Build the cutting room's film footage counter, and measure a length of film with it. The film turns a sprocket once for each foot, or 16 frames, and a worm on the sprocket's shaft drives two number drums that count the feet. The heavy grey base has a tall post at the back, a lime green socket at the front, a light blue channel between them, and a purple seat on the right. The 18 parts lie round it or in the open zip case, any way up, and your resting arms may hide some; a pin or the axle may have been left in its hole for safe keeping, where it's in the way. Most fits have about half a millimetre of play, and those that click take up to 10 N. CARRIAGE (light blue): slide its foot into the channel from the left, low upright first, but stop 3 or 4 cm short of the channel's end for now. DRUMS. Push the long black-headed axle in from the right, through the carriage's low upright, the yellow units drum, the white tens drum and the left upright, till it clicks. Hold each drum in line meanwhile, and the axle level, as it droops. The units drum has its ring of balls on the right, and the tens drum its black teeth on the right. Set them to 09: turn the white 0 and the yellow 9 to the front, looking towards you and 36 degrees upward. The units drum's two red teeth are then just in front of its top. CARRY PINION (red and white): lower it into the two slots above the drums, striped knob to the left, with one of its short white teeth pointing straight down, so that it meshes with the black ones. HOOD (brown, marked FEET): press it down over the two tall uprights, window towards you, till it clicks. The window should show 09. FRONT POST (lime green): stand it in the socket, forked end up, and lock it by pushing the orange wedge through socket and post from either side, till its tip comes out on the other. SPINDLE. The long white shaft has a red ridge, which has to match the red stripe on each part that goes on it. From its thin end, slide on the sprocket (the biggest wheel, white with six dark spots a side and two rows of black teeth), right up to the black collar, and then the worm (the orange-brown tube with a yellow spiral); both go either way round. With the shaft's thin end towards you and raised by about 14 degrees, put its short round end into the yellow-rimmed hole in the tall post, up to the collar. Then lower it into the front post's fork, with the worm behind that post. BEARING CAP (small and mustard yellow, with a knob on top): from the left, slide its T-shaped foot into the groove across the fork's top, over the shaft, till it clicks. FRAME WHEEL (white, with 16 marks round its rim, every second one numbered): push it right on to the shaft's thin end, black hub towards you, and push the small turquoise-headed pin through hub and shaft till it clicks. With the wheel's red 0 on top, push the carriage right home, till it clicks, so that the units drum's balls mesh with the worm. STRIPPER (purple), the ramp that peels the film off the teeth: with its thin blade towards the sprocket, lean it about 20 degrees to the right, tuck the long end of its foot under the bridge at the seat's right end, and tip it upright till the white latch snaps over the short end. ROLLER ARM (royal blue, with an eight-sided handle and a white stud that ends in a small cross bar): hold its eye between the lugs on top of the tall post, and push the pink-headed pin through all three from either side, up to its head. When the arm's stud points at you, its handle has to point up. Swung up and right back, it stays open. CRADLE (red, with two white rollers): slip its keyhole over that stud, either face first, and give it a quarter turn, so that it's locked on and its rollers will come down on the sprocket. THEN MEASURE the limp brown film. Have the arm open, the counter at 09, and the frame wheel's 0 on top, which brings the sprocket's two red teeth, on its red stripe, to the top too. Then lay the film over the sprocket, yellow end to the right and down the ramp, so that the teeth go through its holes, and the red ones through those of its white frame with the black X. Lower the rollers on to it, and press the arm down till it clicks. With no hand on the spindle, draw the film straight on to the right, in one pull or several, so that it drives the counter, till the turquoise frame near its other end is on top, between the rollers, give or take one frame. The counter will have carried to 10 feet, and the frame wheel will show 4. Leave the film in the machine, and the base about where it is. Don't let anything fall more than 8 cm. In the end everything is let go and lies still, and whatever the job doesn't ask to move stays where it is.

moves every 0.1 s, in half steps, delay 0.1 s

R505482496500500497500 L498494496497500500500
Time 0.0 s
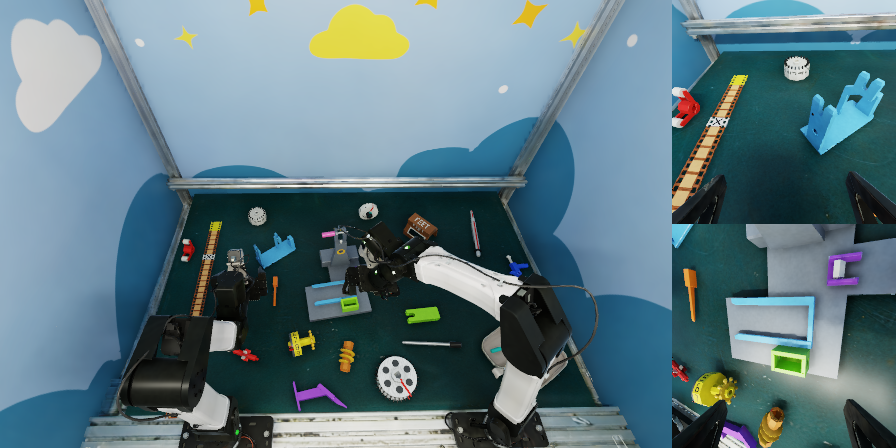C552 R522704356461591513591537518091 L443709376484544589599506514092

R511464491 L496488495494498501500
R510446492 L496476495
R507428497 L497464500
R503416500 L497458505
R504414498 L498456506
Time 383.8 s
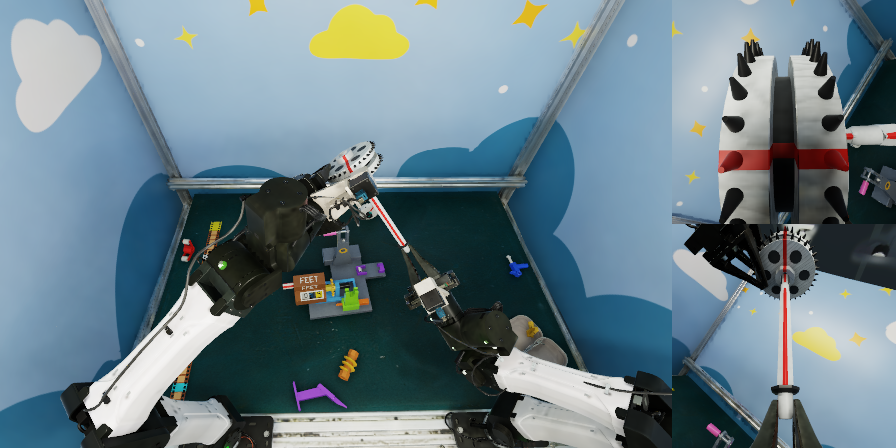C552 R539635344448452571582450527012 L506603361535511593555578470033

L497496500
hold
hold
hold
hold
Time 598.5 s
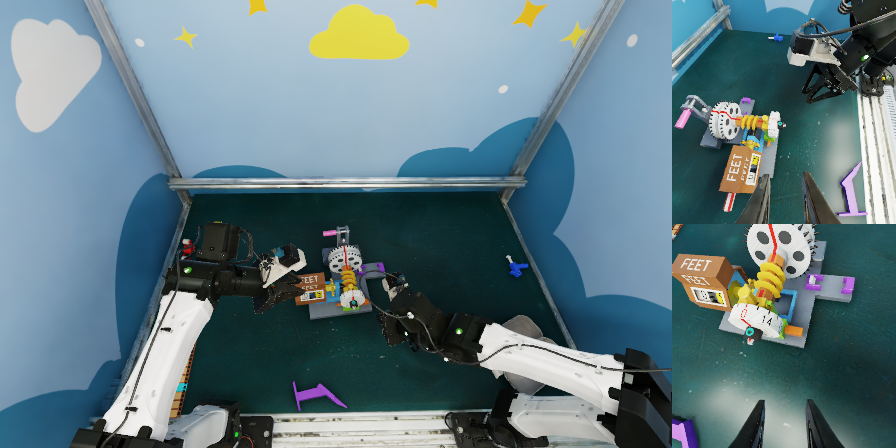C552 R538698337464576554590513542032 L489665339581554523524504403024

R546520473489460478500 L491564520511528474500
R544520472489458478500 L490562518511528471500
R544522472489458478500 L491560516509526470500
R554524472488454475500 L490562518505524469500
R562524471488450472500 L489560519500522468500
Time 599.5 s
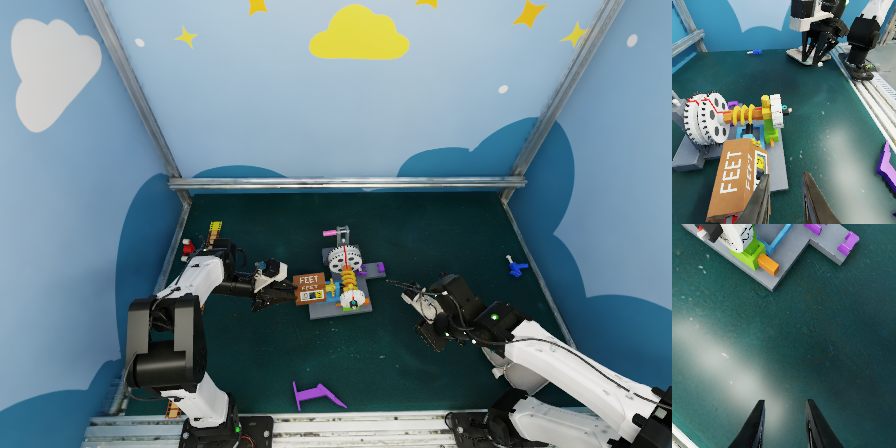C552 R563703333472589535567492573032 L484690348594535504503504400024

R573522469485442472500 L500486497493502485500
R571520469485440472500 L501482496492500487500
R568518472485440472500 L501482496491498489500
R567518474485440472500 L501484496491498489500
R565518477484442471500 L501486496490496490500
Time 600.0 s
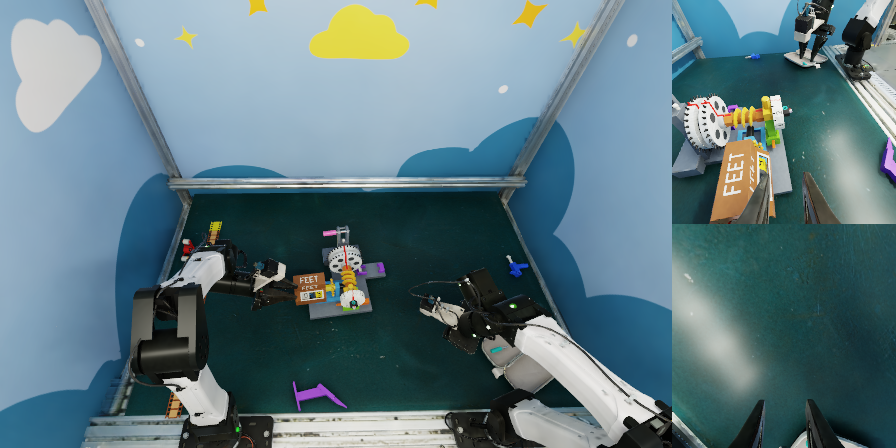C552 R580707330483596524543485589032 L484690349594534503501506400024

R567516481485444472500 L501486496490496490500
R570514483486444471500 L501488496490498490500
R572512487486446471500 L501492496490498493500
R572512487485446470500 L501496496493500495500
R568514487484448471500
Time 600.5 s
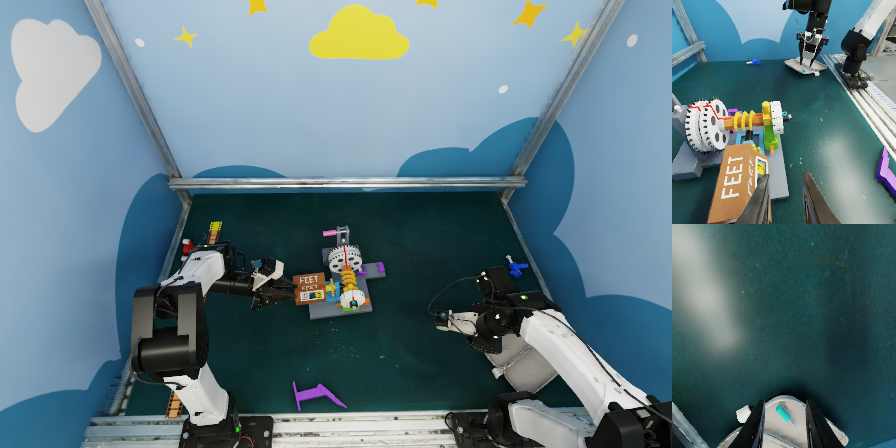C552 R595710329498599516514485598032 L484688348596529503503501400024

R547510489485460480500
R541510487484462481500
R538512485485466482500
R539512486485470482500
R525510486485478490500
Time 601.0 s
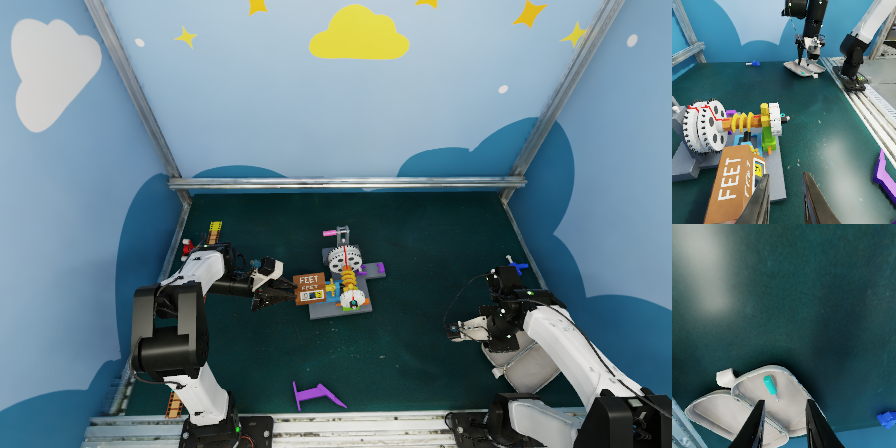C552 R604711329510599513491488599032 L484688348596529503502501400024

R520512485487480491500
R519514484486482492500
R520516482486484492500
R519514484486484492500
R515514486486486495500
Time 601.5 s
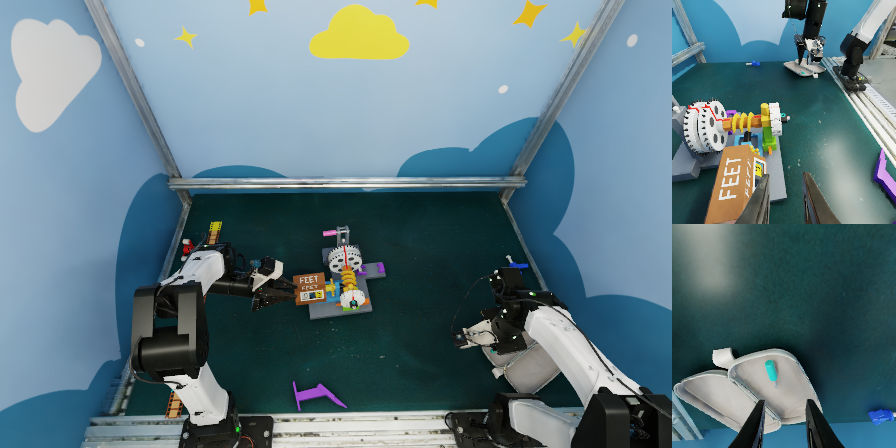C552 R609712329517598512481492598032 L484688348596529503502501400024

R513514485486484492500
R514516483484480491500
R508514481484480491500
R503514485485482494500
R499512487487488498500
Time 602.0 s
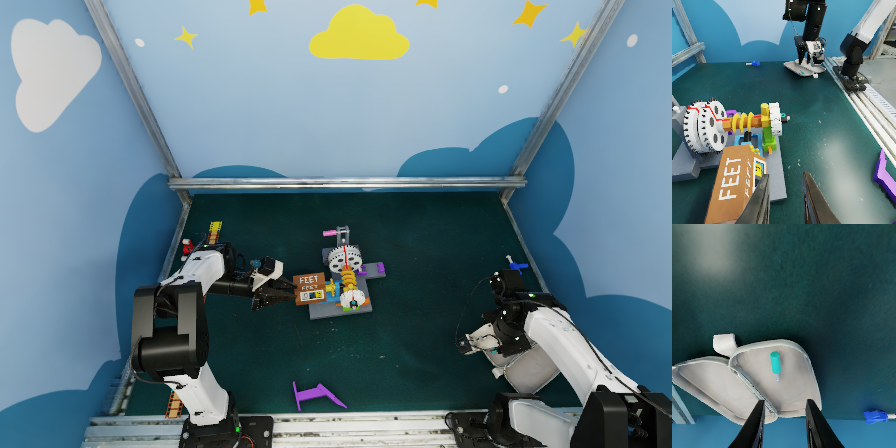C552 R612713328523597511472496596032 L484688348596529503502501400024

R496512488487492501500
R495510487489494502500
R493510485489496502500
R493510485489496502500
R496510485490496503500
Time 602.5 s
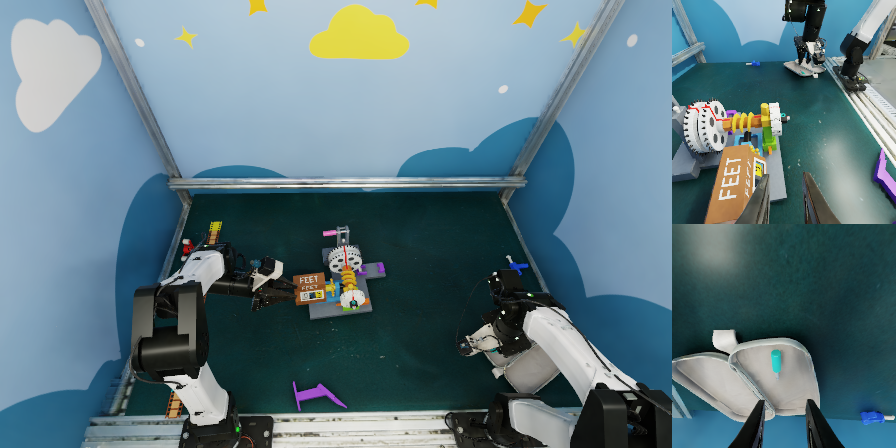C552 R612713328524597510470498595032 L484688348596529503502501400024

R498506486490498503500
R496504488493498503500
R497502493
hold
hold
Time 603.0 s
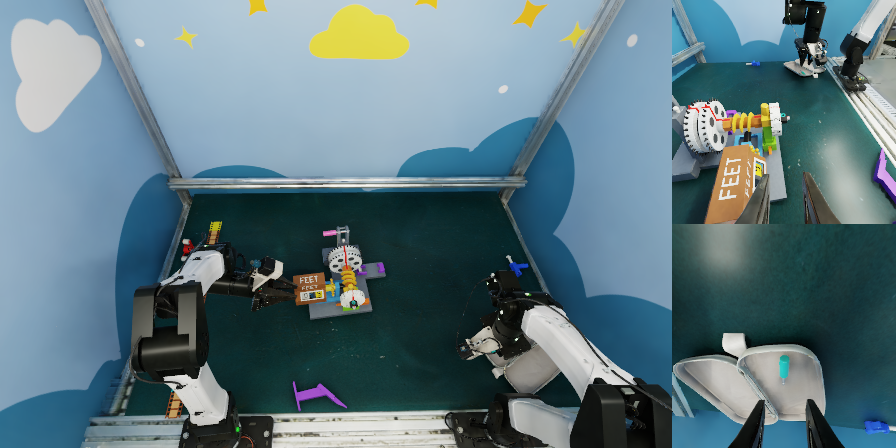C552 R612714326524597506468502595032 L484688348596529503502501400024

hold
hold
hold
R502516511505502503500
R505530518508504503500
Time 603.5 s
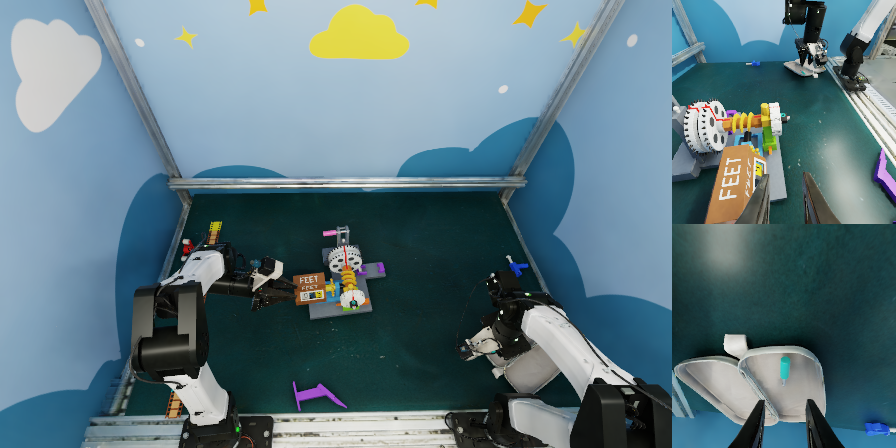C552 R611714326523597506468502595032 L484688348596529503502501400024

R505532521508504503500
R506530519508504503500
R507526517509502501500
R509526511507502500500
R506524509
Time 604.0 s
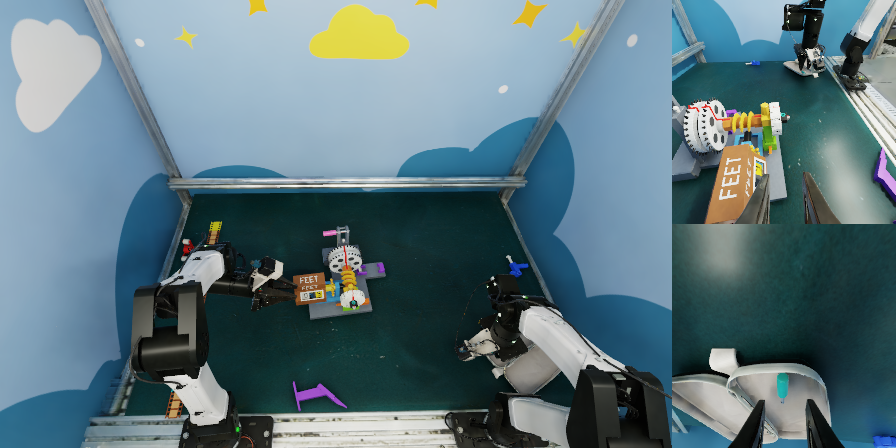C552 R612721327521598506470501595032 L484688348596529503502501400024

R506516512
R506514509503502500500
R507514505
R506516502500502500500
R506516499
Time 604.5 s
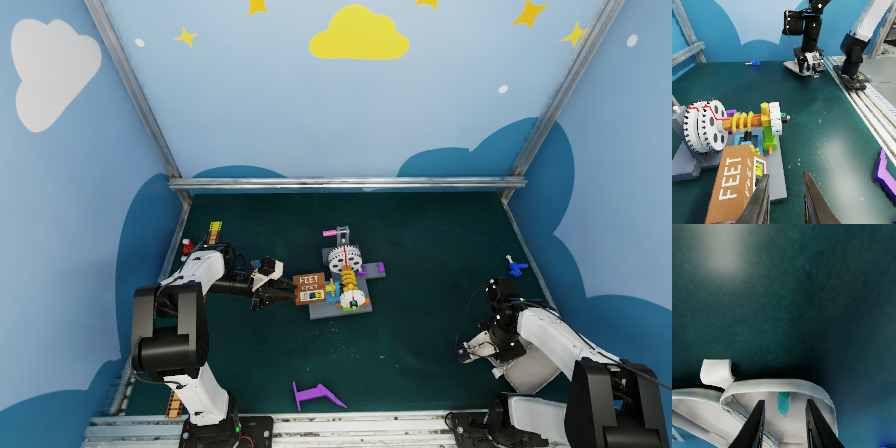C552 R613724326521598505470502595032 L484688348596529503502501400024

R503510502
R502506504
R503502507
R503502507
R504502505
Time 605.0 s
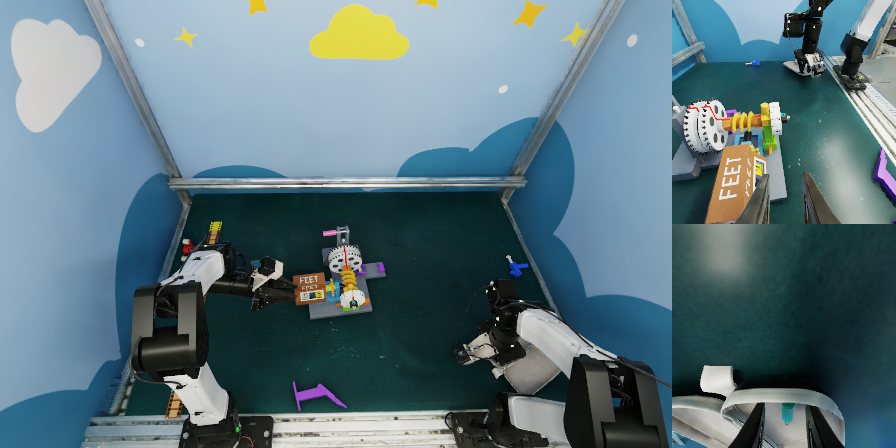C552 R613725326521598505470502595032 L484688348596529503502501400024

R502502504
hold
hold
R500500500500502500468
R500500500500500500468
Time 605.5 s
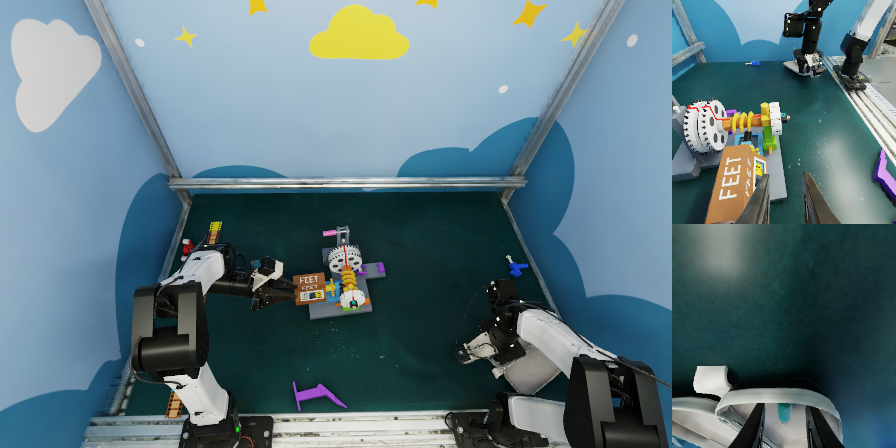C552 R613725327521598506470501596012 L484688348596529503502501400024

R501500498500502500488
R501500498500502500492
R501500498500500500492
R501500498498500499492
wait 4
R499486492496500499492
R499472484492500501492
R499458484493500500492
